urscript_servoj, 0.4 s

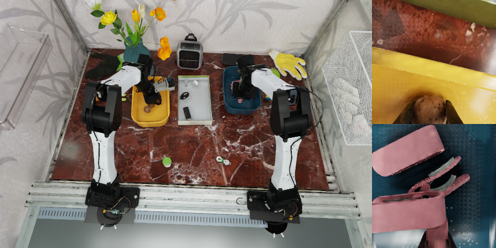R joints 16 127 97 -47 4 18, 466 -213 19, 24 -3 -97, -11 -99 1, 17. L joints -11 125 93 -49 17 57, 432 170 22, 10 -31 -94, -94 -34 1, 31. Camera -130 27 891, 45 1 -89, 3 -100 1
servoj([0.2725, 2.2141, 1.6860, -0.8141, 0.0748, 0.3184]) # right
rq_move(209) # right
servoj([-0.1995, 2.1890, 1.6273, -0.8520, 0.2924, 1.0019]) # left
rq_move(169) # left

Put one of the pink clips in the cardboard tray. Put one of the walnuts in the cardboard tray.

servoj([0.2953, 2.1536, 1.9314, -1.1457, -0.0091, 0.0621]) # right
rq_move(255) # right
servoj([-0.1884, 2.0802, 1.7602, -1.1082, 0.2973, 1.0220]) # left
rq_move(255) # left
